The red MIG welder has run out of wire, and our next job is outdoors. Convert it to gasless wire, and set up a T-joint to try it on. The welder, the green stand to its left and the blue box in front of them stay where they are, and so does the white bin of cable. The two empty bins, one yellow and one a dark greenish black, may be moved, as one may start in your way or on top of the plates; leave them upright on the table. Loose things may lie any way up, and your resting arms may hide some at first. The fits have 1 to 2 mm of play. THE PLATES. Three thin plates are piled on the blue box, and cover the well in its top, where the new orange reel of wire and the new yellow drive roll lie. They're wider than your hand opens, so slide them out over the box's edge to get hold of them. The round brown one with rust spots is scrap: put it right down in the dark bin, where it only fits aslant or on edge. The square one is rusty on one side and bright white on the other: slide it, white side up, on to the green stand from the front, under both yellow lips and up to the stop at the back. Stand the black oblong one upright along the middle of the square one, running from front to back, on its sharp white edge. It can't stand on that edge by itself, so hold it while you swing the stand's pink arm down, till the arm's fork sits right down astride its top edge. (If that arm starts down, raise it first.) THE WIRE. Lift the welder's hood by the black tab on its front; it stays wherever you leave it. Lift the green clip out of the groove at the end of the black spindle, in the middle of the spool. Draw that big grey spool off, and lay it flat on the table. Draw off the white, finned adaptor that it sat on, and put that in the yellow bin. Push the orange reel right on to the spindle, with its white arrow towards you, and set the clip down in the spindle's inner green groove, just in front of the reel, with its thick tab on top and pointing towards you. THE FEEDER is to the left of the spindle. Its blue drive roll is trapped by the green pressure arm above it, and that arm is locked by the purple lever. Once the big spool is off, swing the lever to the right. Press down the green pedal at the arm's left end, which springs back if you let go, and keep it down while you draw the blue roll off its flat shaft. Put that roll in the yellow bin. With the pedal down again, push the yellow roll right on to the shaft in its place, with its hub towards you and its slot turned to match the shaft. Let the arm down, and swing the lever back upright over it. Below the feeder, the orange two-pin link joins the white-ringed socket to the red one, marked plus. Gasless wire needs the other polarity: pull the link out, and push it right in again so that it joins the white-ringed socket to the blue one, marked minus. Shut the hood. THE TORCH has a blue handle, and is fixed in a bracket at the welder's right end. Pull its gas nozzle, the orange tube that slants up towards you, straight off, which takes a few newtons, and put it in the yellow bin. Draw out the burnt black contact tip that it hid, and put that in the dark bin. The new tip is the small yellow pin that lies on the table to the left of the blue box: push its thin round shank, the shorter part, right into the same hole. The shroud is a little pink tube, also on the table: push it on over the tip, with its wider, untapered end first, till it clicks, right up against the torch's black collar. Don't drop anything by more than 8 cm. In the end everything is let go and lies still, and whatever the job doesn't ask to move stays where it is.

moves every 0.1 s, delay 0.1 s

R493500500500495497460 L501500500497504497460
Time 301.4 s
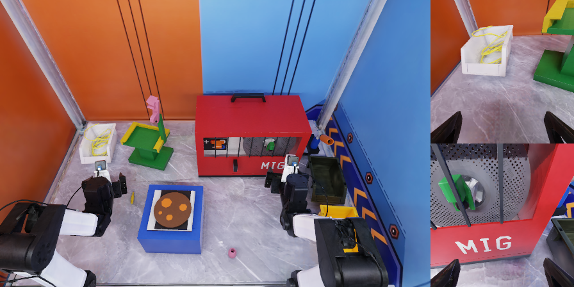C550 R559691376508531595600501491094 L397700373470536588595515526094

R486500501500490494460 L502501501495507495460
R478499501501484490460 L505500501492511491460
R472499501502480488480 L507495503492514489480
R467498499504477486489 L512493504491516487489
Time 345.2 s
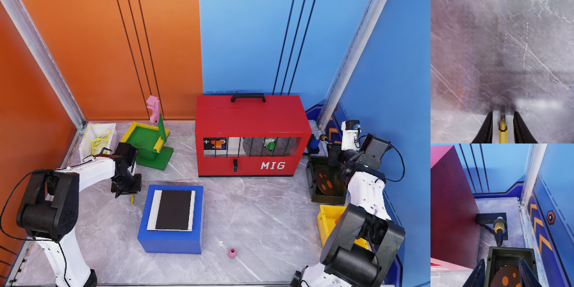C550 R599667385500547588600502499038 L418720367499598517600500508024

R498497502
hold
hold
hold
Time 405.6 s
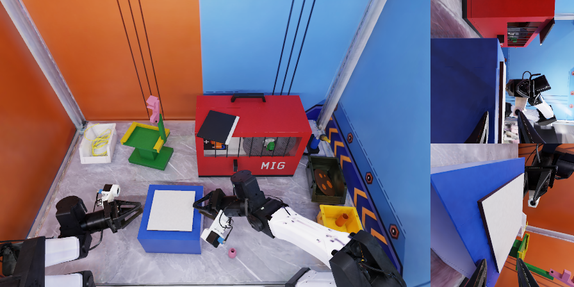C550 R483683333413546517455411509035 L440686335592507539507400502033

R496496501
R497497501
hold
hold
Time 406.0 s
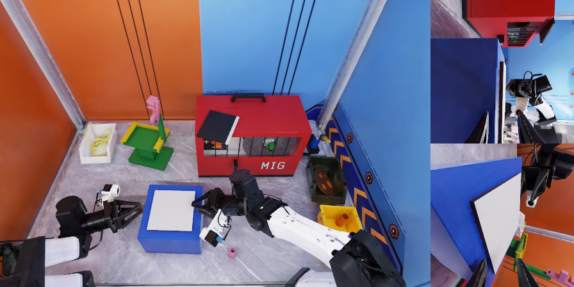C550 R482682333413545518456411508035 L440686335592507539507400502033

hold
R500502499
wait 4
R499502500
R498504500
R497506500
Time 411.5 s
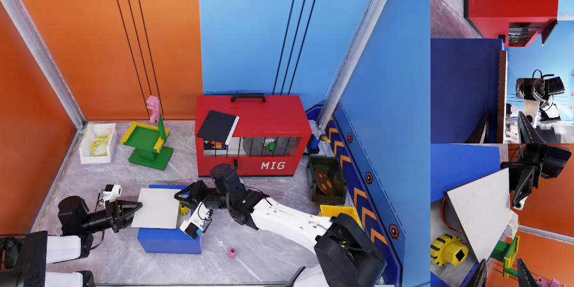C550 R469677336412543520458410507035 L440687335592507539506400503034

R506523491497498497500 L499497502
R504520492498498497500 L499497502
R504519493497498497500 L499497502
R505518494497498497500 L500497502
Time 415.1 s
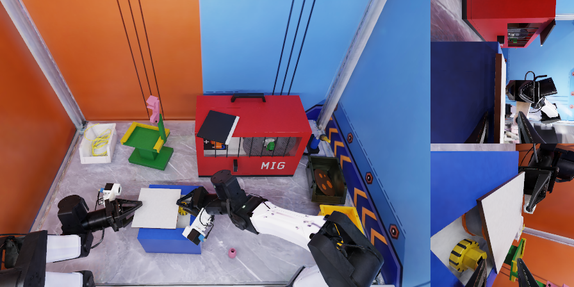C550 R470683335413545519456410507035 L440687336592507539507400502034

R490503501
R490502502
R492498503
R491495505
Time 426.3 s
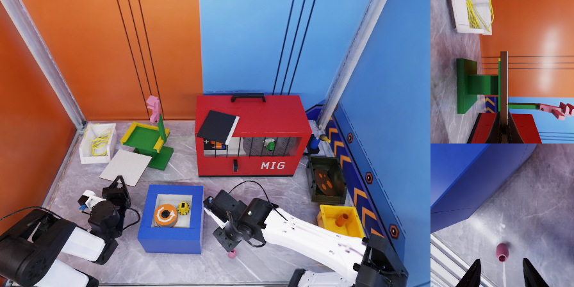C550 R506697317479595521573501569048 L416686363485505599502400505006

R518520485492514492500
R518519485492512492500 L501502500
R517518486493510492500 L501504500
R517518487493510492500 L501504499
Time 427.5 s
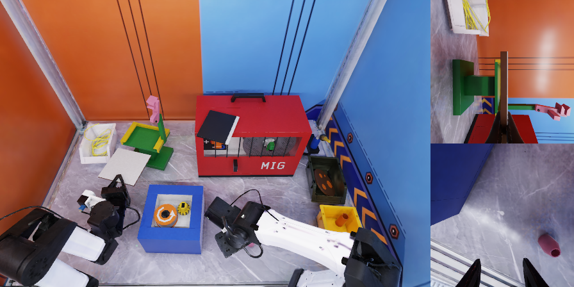C550 R510703313488598514585503552048 L415684363485503599501400503006

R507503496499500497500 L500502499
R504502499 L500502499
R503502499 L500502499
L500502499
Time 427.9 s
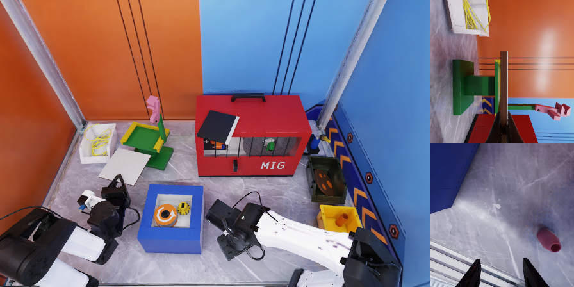C550 R511704311491599512586501552048 L415685363485503599501400503006

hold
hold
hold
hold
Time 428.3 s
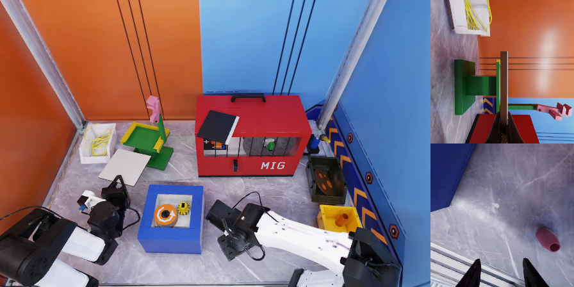C550 R512705311492599512586501551048 L415685363485504599501400504006

hold
R512499509500501500500 L500500506
R523499517 L501501512
R523499517 L501501513
R523499514 L503498515
R519500509499496500500 L502492514
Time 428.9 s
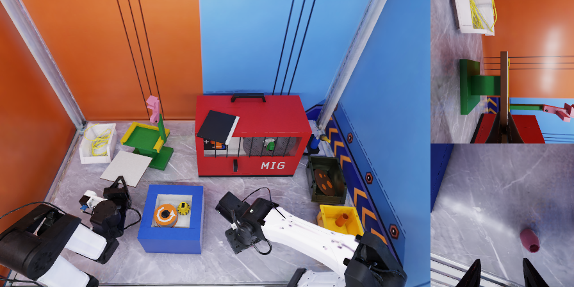C550 R518704316493599514588500548048 L416688364485507599503400507006

R519501508499496500500 L501491514503499499495
R517500507499496500500 L500490513503499498495
R510500504499496501500 L499492511503499499495
R508500502498496501500 L499495509
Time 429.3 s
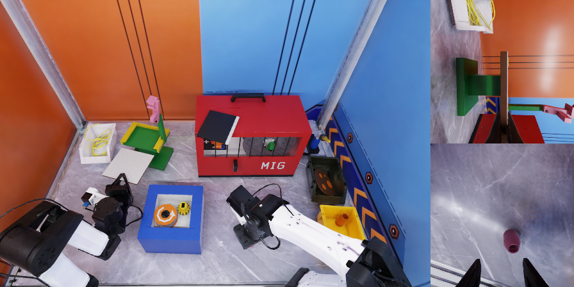C550 R524705320494599514588498548048 L417687366486506599502400506006

R507500501499497501500 L499496509
R508500501499497502500 L499494510
R507500501499498502500 L499493511503499499495
R505499501498498502500 L499494510
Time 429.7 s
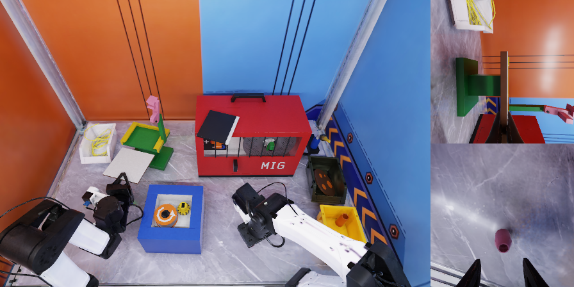C550 R528705321495599514587497550048 L417687367486506599502400506006

R502500500498498502500 L499495511
R499500499498498502500 L499494513503499498495
R498500498498498502500 L499493512503499498495
R498500498498499502500 L498492510503499498495
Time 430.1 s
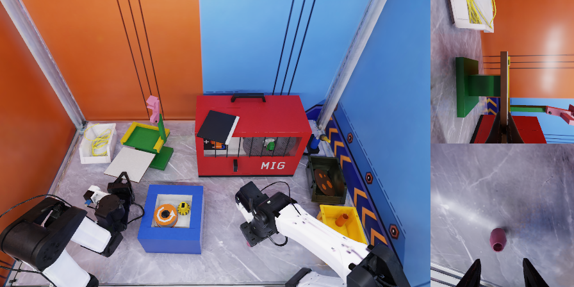C550 R529705321495599514586497550048 L418688369486506599503400507006

R498500498 L498492508503499498495
R498500499 L498492507503499498495
L498492507503499498495
L498493507503499499495
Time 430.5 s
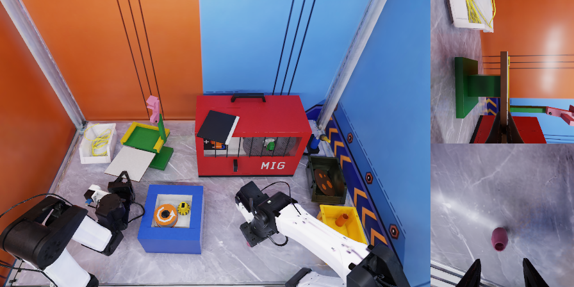C550 R529705321493599513586499551048 L418688369486506599503400507006

L498494506
L499497504
L500498501
L500498501
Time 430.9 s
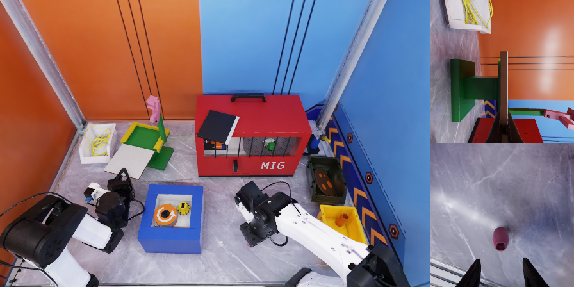C550 R529705321493599512586500551048 L417687371485505599502400505006

L500497500
L500497500
L500498500
hold
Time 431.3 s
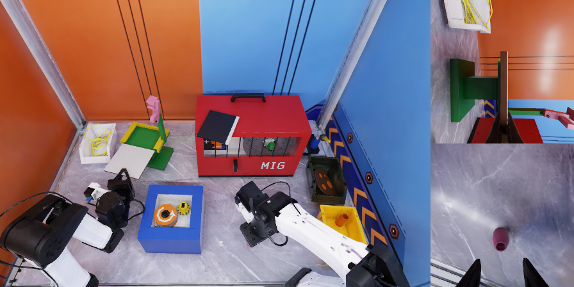C550 R529705321493599512586500551048 L417687371485504599502400505006

hold
hold
hold
hold
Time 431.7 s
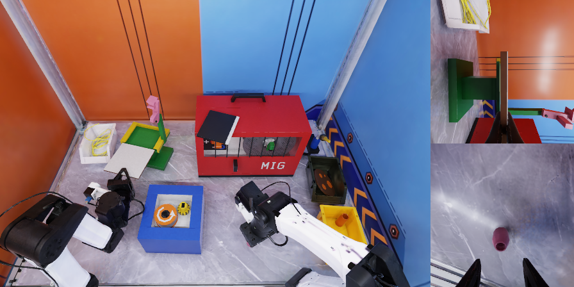C550 R529705321493599512586500551048 L417686371485504599502400504006

R499506500 L501501503
R498514500501499500500 L502500505
R498521500 L501500505
R499525499 L501500503
R498519500
R497516502
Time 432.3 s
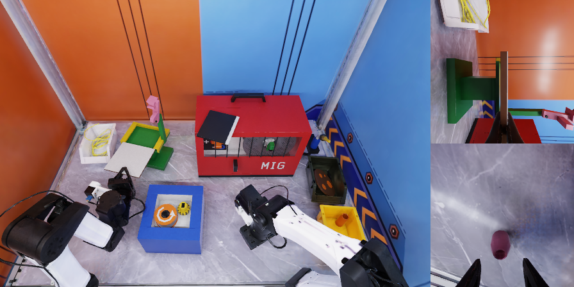C550 R529710320494599511586500551048 L418686372485503599502400504006

R496514502
R497516501
R498514500
R498513500
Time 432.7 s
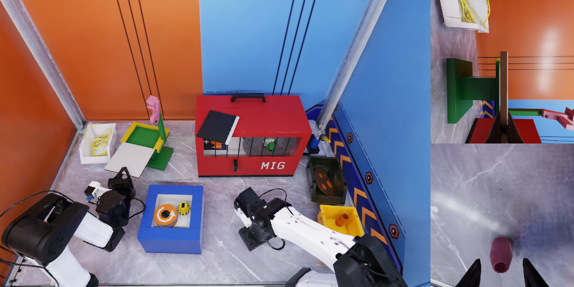C550 R528713321493599512586500551048 L418686372485503599502400504006

R498512500
R498513499
R499512499
R499510498
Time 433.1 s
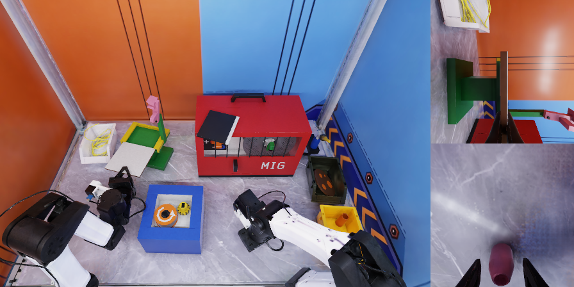C550 R528716321493599512586500552048 L418686373485504599502400505006

R499507499 L499500497
R499505499 L499500497
R499504498 L499500497
R500504497 L499500497
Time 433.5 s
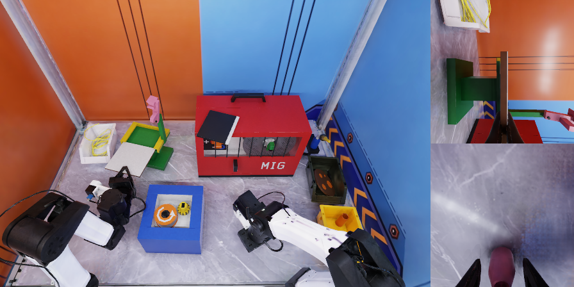C550 R528717321492599512586500552048 L418686373485504599502400505006

R500504497 L499500497
R501504498 L499500497
R500502499 L499500498
hold
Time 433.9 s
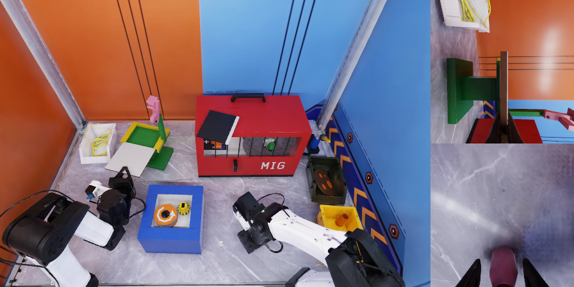C550 R528718320493599512586500552048 L418686372485504599502400504006

hold
R501500500500500500469
R501500500500500500469
R501500500500500500483
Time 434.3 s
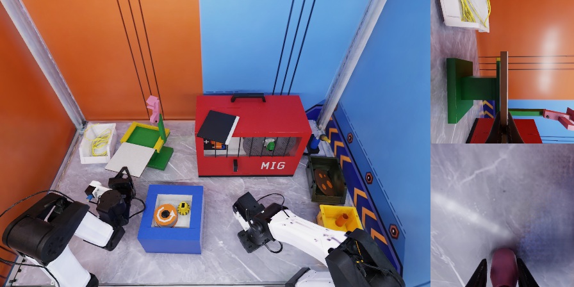C550 R528718320492599512586500551031 L418686372485504599502400504006

R501500500500500500491
R501500500500500500491
R500500500500500500491
L501500502
L501500505
L501500504
L501500505
L502500504
L502500504
L502500504
L502500504
L502499504
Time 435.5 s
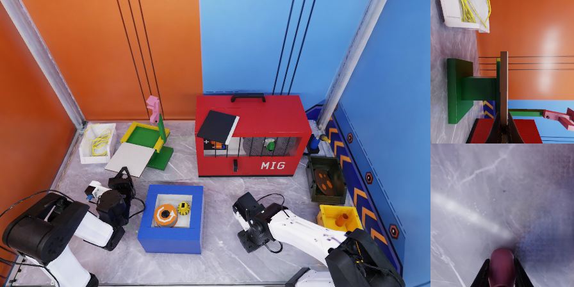C550 R528718320492599512586500551027 L418686372485504599502400504006

L501499503
L501499502
L501499502
hold
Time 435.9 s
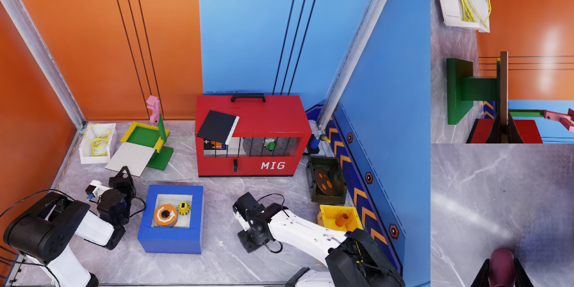C550 R528718320492599512586500551027 L418686373485504599502400504006

hold
hold
hold
R501488500 L501499502
R501476500 L502499505
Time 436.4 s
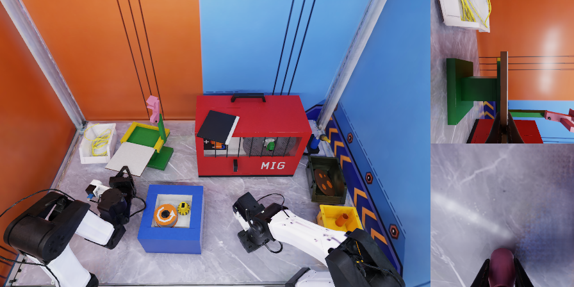C550 R528718320492599512586500551027 L418686373485504599502400505006

R501464501 L502499505
R499455505501501501490 L501499503
R500458515502504504490
R504464523502507507490
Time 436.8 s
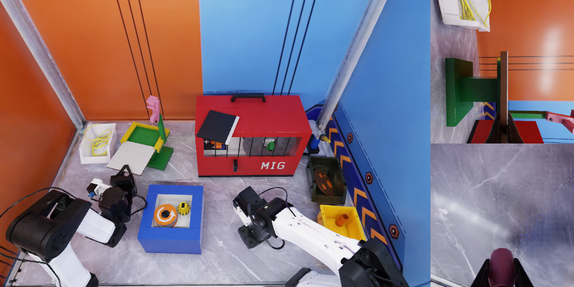C550 R527709322491598515586500551027 L418687375485505599502400505006

R504475521502506507490
R503479527504505509490
R502480532506505511490
R502478540509506512490
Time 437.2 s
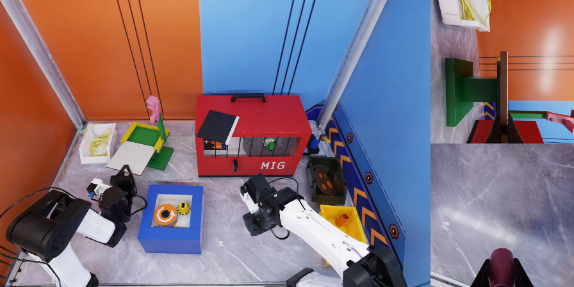C550 R530703329487597519591504542027 L418687375485505599502400505006

R503475546512506512490
R504474548514504512490
R507472549515504512490
R503476539513502510490
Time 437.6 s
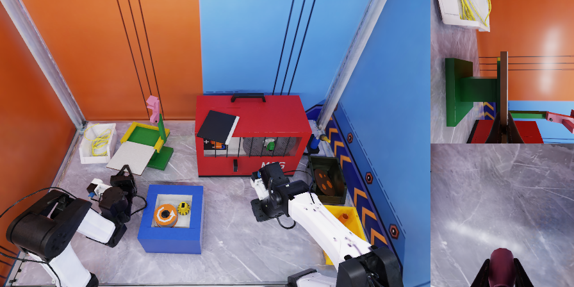C550 R535699340481594527594509532027 L418687375485504599502400505006

R505474538513501509490
R509472539514502509490
R516469545516503509490
R510472538515502507490
